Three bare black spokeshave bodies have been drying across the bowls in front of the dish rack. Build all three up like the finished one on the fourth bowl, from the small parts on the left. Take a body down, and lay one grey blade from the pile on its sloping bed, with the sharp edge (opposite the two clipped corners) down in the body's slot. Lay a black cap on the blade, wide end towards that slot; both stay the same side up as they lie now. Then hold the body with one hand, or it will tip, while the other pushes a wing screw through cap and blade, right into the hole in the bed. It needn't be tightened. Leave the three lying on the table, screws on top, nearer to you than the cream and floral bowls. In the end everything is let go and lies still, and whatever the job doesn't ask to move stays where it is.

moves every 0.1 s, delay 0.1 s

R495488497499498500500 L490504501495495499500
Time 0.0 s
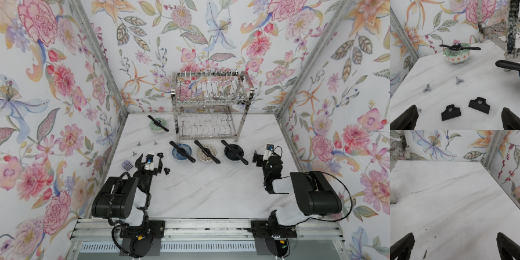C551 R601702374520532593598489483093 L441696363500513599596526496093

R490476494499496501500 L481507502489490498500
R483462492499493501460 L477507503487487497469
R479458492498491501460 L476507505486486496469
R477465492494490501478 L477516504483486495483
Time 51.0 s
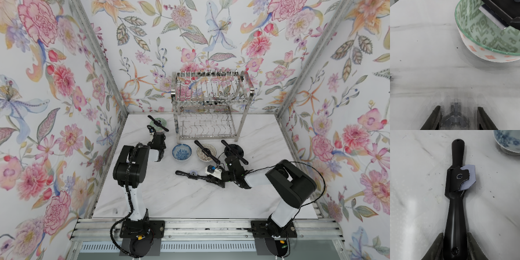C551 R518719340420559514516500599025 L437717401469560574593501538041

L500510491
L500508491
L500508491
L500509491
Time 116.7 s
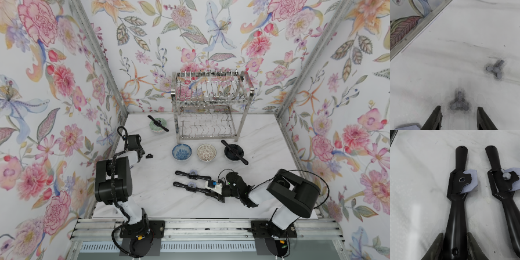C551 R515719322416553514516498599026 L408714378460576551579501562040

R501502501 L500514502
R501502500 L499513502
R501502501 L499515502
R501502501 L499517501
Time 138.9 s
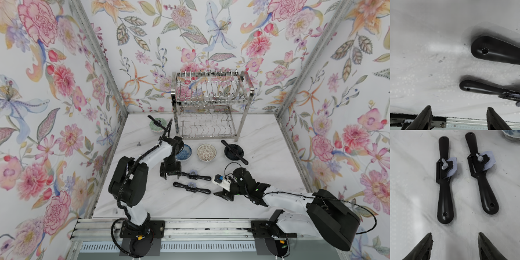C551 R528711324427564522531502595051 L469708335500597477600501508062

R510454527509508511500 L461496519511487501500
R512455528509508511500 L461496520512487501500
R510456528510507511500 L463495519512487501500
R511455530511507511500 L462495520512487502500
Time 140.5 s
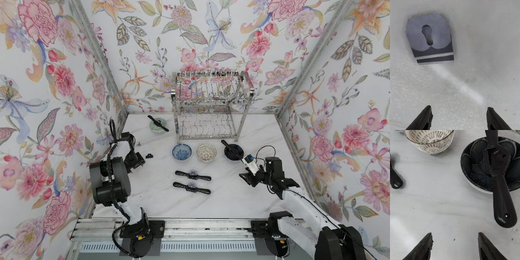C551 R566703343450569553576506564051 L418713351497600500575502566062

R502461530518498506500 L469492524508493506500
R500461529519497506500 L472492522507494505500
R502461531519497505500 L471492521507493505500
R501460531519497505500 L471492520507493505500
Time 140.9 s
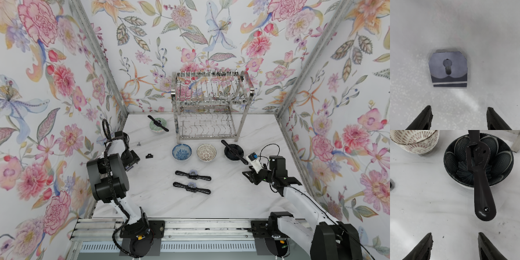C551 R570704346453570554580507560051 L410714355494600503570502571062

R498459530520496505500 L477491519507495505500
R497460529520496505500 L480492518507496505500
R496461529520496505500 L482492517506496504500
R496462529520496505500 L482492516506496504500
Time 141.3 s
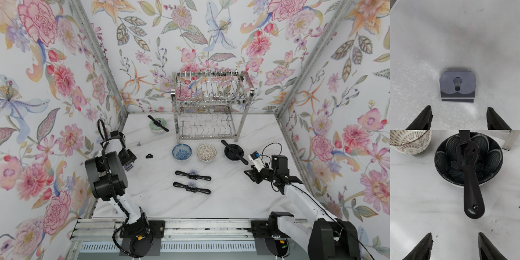C551 R573704347454570555581508558051 L405715357492600504567502574062

R496462530520496504500 L482492516506496504500
R497461531521496504500 L482492516506496505500
R497460532521496504500 L483492516506496504500
R496459532522495504500 L485492516506497504500
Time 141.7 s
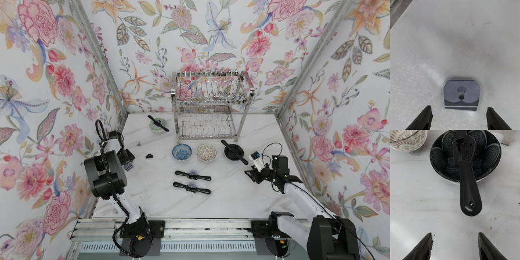C551 R574705347455571554582509557051 L403716357492600504566502575062

R494457531522495504500 L488491515506497504500
R493457531523494504500 L490490514505498504500
R493457530523494504500 L490489513505498504500
R492457530522495504500 L491489513505498504500
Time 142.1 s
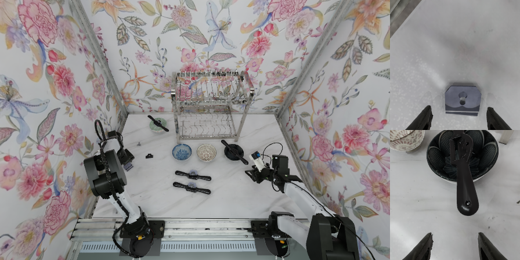C551 R574706348455571554582509556051 L401716358491599505565502576062

R493458529522495504500 L491490513505498503500
R493461527520495504500 L492491511505498503500
R494468522518496503500 L495494507503499502500
R496476517514497502500 L497498503
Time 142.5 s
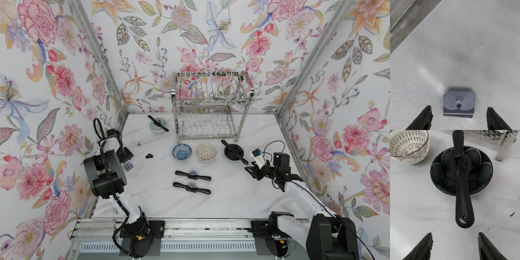C551 R573700351452565559580506559051 L400714361489599508564501576062

R498482513511499501500 L498498501
R500488510508500500500
R501492508506500499500
R502495505503501499500
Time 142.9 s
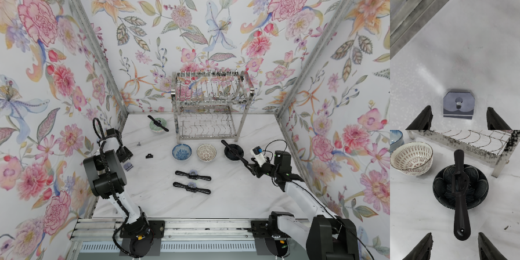C551 R572696355449558564579502561051 L399714361488599509564501577062

R501498503
R501500501
hold
R501502500
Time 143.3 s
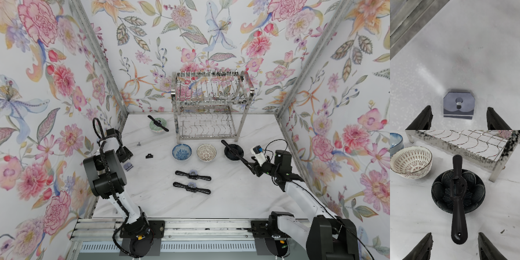C551 R572695355449557565579500562051 L399714361488599509564501577062

R501502500
R501502500
R501502500
hold
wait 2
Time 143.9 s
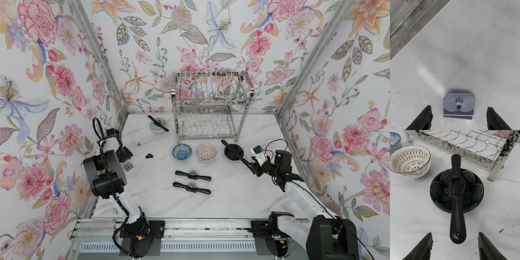C551 R573695355450558565579500561051 L399714361488599509564501577062

hold
hold
R498510503501499501500 L501508500
R497517506 L502514499500502500500
R497518506 L502516499
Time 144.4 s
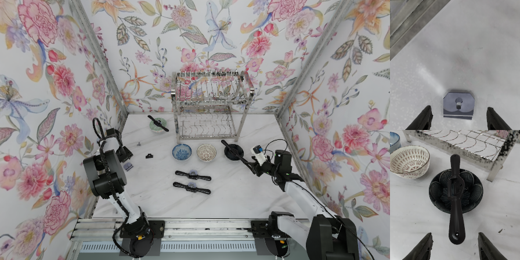C551 R573695357451557565579499561051 L399714362488599509564501577062

R496521503501499501500 L503519496
R496518502 L504520495498502499500
R496518502503499501500 L504519494498502498500
R496517501 L504518494498502498500
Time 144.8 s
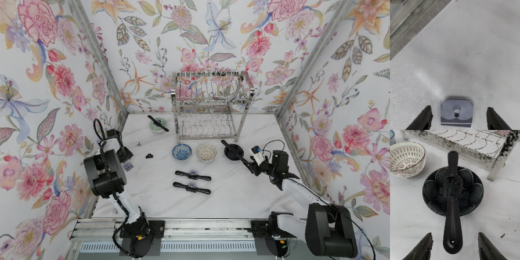C551 R572700359450556566579499561051 L399716363487599511564500577062

R496513500 L504516495498502498500
R496511500 L504514494498502498500
R497512499 L505512494498502498500
R497515498 L505511493497501498500
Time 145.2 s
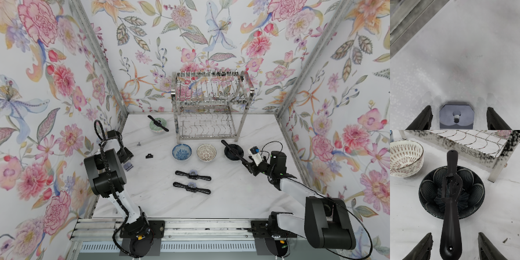C551 R572702361450554567579498561051 L398718363487598512564500577062

R497516496 L505511493497501498500
R497513496 L505511493497501498500
R497510495 L505510494498501498500
R498509494 L504506496
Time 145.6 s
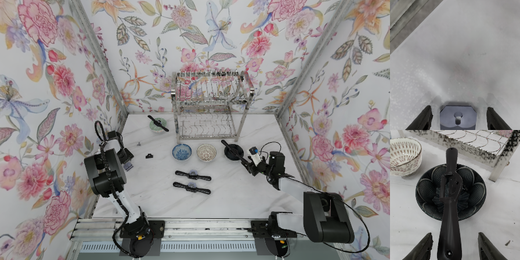C551 R571704361450554567579498561051 L399719362487599510564501576062

R498509494 L502502499
R499510493
R499510493
R499509494
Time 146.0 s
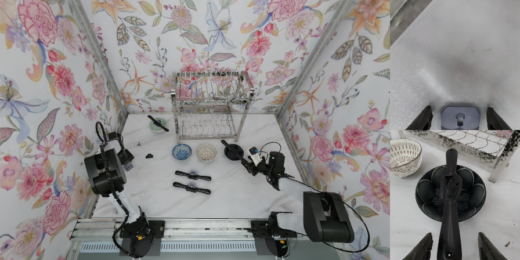C551 R571705361450554567579497561051 L399720361488599509565501576062

R499505496
R499502498
hold
hold
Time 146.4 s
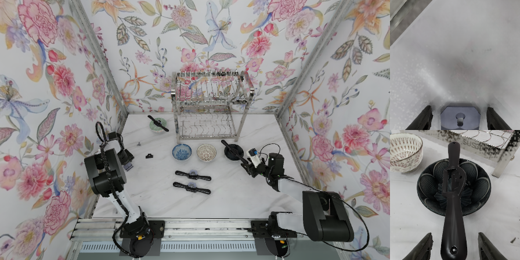C551 R571707360449555566579499561051 L399720361488599509565501576062

hold
R500499500500500500461 L501500500500500500469
R500500500500500500461 L501500500500500500469
R500500500500500500480 L501500499499500500483
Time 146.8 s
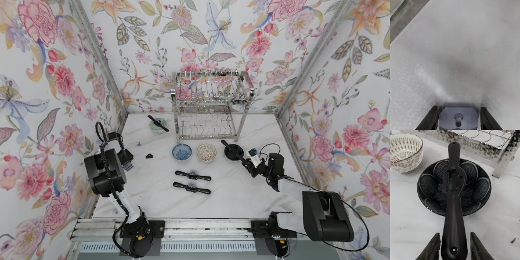C551 R571707360449555566579499561029 L399720361489599510565500576045

R500500500500500500488 L500500499499500500489
R500500500500500500488 L500500499499500500489
R500500500500500500488 L501500499499500500489
R500491500
R500482500
R500470500
R499458502
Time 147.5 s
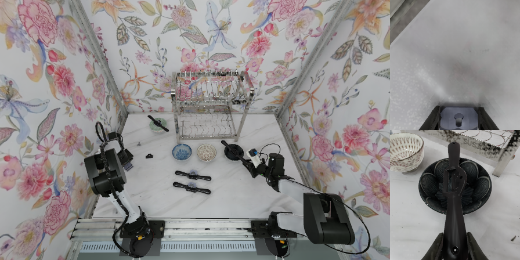C551 R571706359450556566579499561025 L399720361488599510565500576043

R490457494502495500490 L499495500501500501490
R481464482502491500490 L499490501502500502490
R475475470500488500490 L498486502503500502490
R472484465499486500490 L498481502503500502490
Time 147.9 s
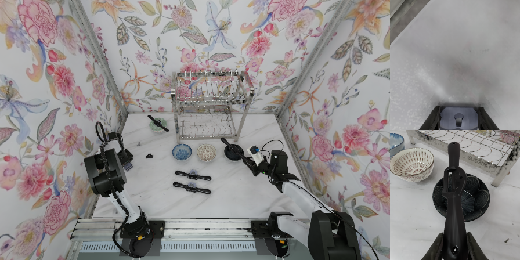C551 R567695354447555564576498565025 L399720361488599510565500576043

R471488464500485501490 L498477502503500502490
R469492463500484501490 L498473504504500502490
R477496472500487501490 L496473507505500503490
R476498471500486501490 L499469507507501504490
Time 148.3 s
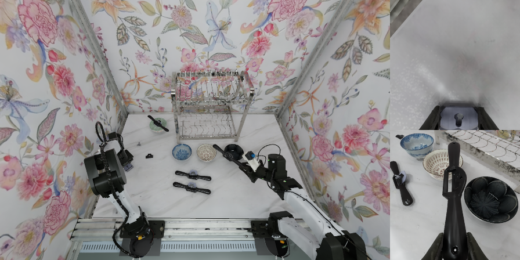C551 R559692345440556557568498574025 L400720359490599507565501576043

R474497470500485501490 L504467506508502505490
R468496465501482501490 L508464503508503505490
R476494474502486502490 L507471502507503504490
R477496475502487501490 L517479493506505504490
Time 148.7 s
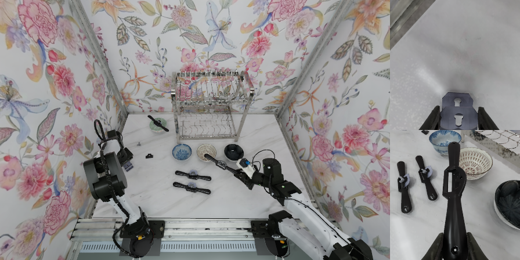C551 R551693336432556546556499583025 L402713360488599512566499575043

R475497474501487501490 L527486486506507505490
R468496468501484501490 L536486483507510506490
R477495477501489502490 L524482494509508506490
R479497480501491502490 L520481498512507506490
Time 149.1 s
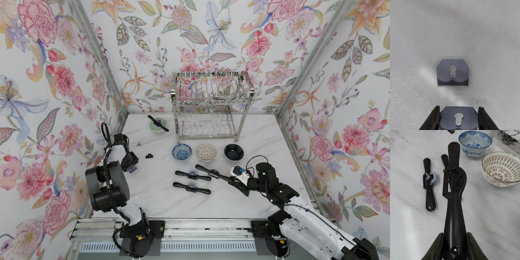C551 R542694326425557534541499591025 L412712353488598513573500569043

R477498480501491502490 L523484497512508507490
R469498475502488502490 L530487489512510507490
R475493484503491503490 L524486496511509506490
R474494488504494504490 L522485498513508505490
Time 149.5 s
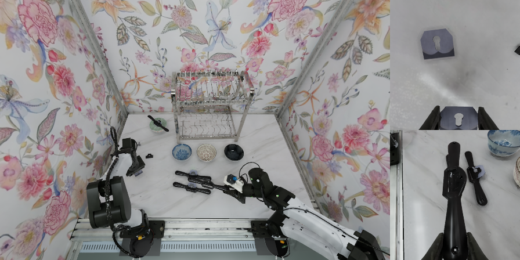C551 R535697316422559522528501596025 L422710347487597520580499560043

R472497488504494505490 L524486497513508505490
R465499482505492506490 L532487491514510506490
R472495489505494506490 L523486497512508505490
R474499496505499507490 L522486498513507504490
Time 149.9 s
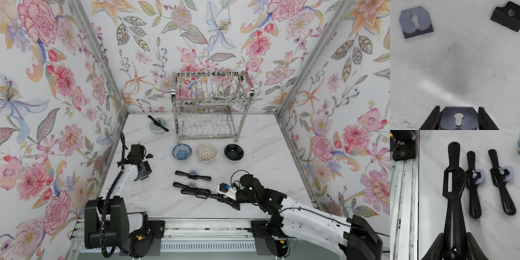C551 R527701308422561512517502598025 L432709342487595529587497549043

R473502499506502508490 L524487496513507504490
R470511495505503508490 L533489490514510504490
R475512498505503508490 L536486489516511503490
R478507507506504511490 L534486489515510502490
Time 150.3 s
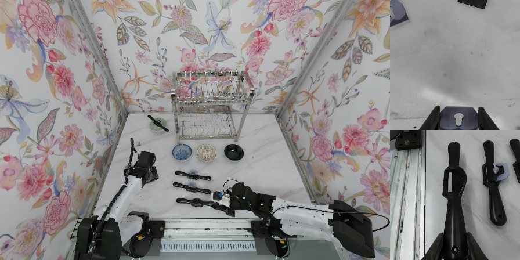C551 R523711302424564509514502599026 L442707337489591539593496535043

R479500513507504513490 L532488488514508501490
R480495513507503514490 L532489487514508501490
R484495511506502511490 L532489486514507500490
R488497508505502509490 L532489487514507500490
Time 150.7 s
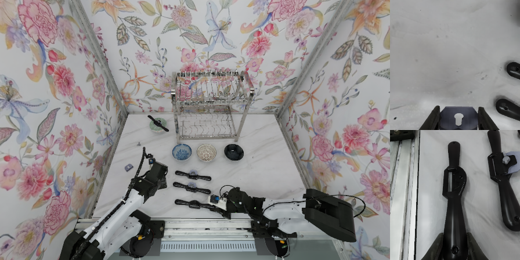C551 R520718303422561512517501599026 L455706331496587550598495517043

R491499507504502507490 L531488488514506499490
R493502505503501506490 L532488488514505498490
R495505505503501504490 L532488488514505497490
R497504504502501503490 L521489495512500496490
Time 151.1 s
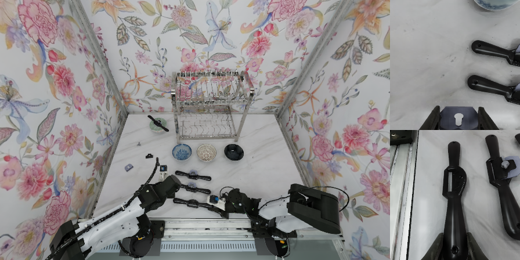C551 R518719304419557514517500599026 L468704324505582557600495499043

R500504503 L521489496512500495490
R502505501 L526489494512501495490
R503505501 L536489489513505495490
R503505501 L529488495512502494490
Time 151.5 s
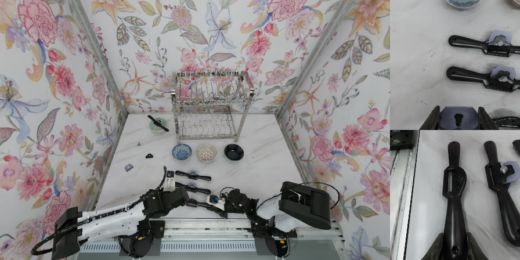C551 R516719305417554515517499599026 L476704318511578562599495489043

R503505501 L531485497512501491490
R503505501 L537483496512502489490
R503505501 L546481491513505488490
R503505500 L539480495511503488490
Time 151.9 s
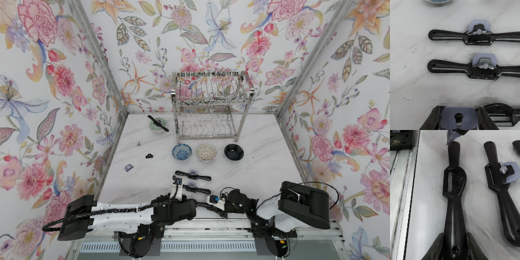C551 R516719305417553515517499598026 L484706313515574566598498480043

R503504500 L537482498510501487490
R503504500 L535484499509501487490
R503505500 L536487497508501489490
R503504500 L532487498507501489490
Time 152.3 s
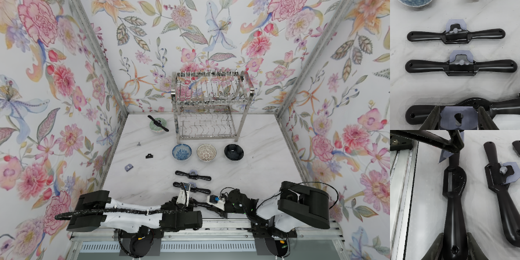C551 R516719305417553515517499598026 L492707310520570569597498474043

R503504500500500498514 L526489502506500488490
R503504500 L520491505506499489490
R502504500 L516495506505499491490
R502505497499499498490 L511498506505499493490
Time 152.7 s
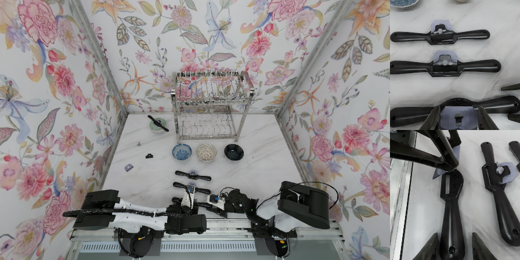C551 R516719306417553517519498598038 L498708309525568569596493472043

R502505497499499498490 L507500506505499495490
R502504498499499498494 L506499506505500495490
R503504500 L506500507505500496490
R503504500 L506499507504500496490
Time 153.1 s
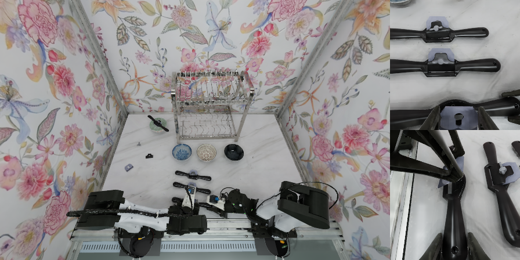C551 R516719305417553516517499598028 L499711309526567570596492472043

R502504499499500498471 L506496506504499496490
R502504499499500498471 L506494506504499496490
R502504499499501498475 L505493505504499496490
R502504499499501498475 L504493505504499496490
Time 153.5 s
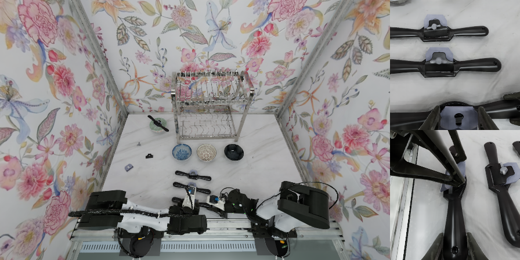C551 R516719305417553515517499599026 L499712309527566570595491471043

R502504500499501498475 L503493505504499497490
R502504501 L503493505504499497490
R502504501 L503493505503499497490
R502504501 L502494504503499498490
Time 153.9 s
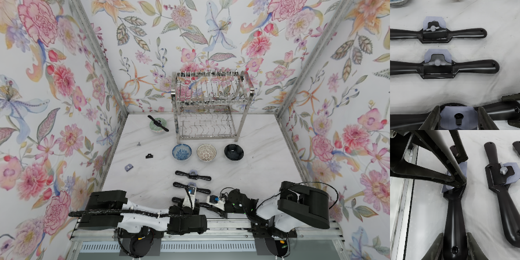C551 R516719305417553515517499599025 L500711310528565571595491471043

R502504500 L501496503
R502504500 L500497501
R502504500
R502504501
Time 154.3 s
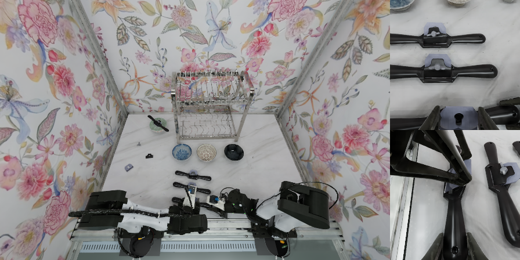C551 R516719305417553515517499599025 L500710311528563572595490472043

R503504501
R502504501
R501503499500500499490 L500503501500500498490
R499503498500500500490 L501507503500500496490
R499503499500500500514 L501510503500500497490
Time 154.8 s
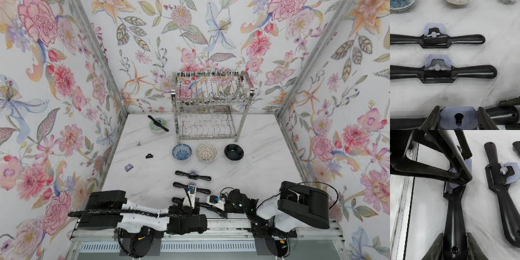C551 R516719305416553515517499599025 L500711311529562573595489472043

R500503500 L503509503
R501503499 L504507501
R501504497498499499491 L503507501
R501503496498499499462 L499507501
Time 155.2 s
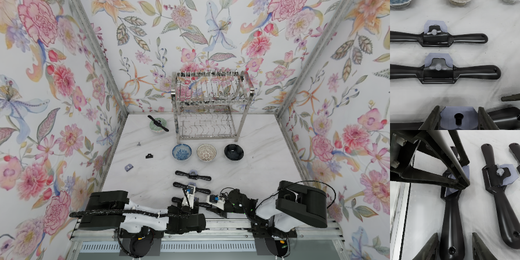C551 R516719305416552516518498598034 L500713312530561573595487472043

R501502497498499499466 L498506501
R502502499499500499475 L496505501
R502501500499501499475 L495504500
R501501499499500499475 L493504500
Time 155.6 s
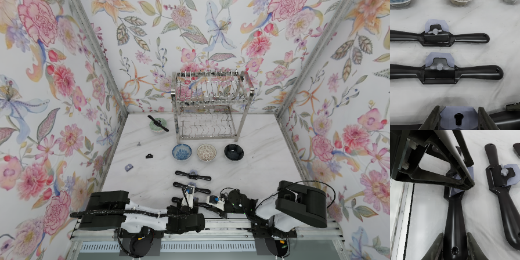C551 R516719305416552515517498599025 L499713312530561573595486472043

R501502499 L492504500
R501502499 L495504500
R501502499 L497503500
R501502499 L498504499
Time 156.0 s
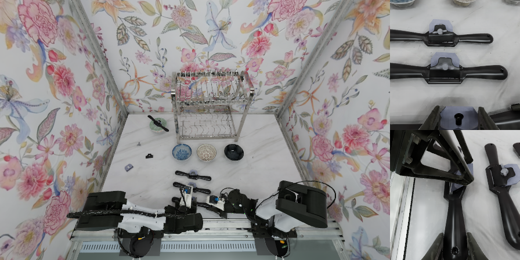C551 R516719305416552515517498599025 L497713313531560574595486472043

R501501499 L498504499
R501502499 L498504499
R501502499 L498504499
R501502499 L498504499
L498504499
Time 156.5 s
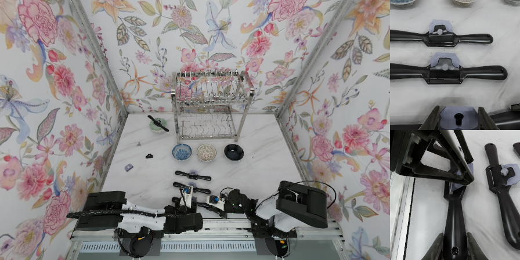C551 R516719305416552515517498599025 L497713313531560574595486472043

L498503499
L498503499
L498503499
L498502499
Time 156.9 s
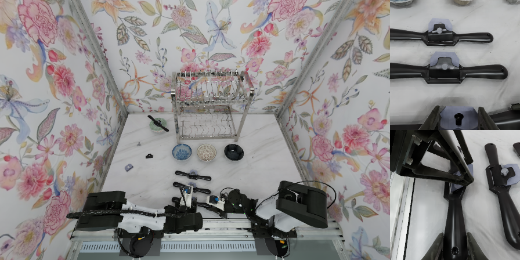C551 R516719305416552515517498599025 L497714312531561573595486472043

L498502500
L498501500
L498501500
hold
L498501500
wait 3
L500500500500500500514
L501500500500500500510
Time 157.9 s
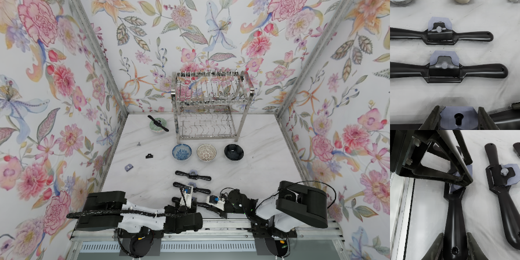C551 R516719305416552515517498599025 L497714312531562572595486472045

L501499500500500499506
L507496500500500496500
L509488499500500495500
L509481497500500494500
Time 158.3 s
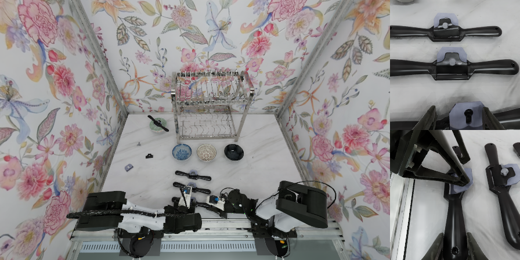C551 R516719305416552515517498599025 L495716312527563572595491472052

L504475501499499494500
L500470505497498493500
L493475515495497494508
L486483523493498497508
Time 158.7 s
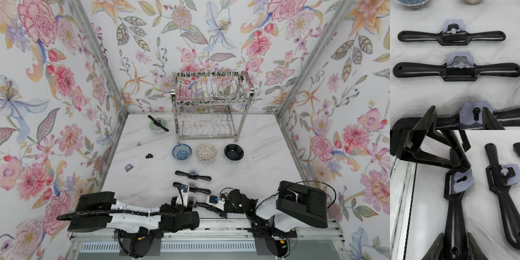C551 R516719305416552515517498599025 L491711314525564572596491474053

L484491526492499499505
L484496526490502501500
L484500525489503502500
L486499525489504501500
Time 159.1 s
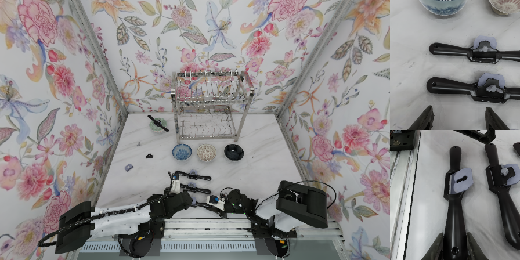C551 R516719305416552515517498599025 L480709324516570569599491486059

L489497526490505499500
L493492529491506497500
L496487534492505496500
L498483539493505495500
